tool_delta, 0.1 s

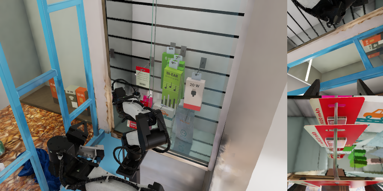R -45 732 970, 27 71 65, 92 2 -40, 79. L -228 547 649, 16 -3 99, -43 90 10, 53. Camera 847, 0 53 85, 100 0 0

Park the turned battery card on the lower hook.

R502499502500500500489 L500500500500500500501
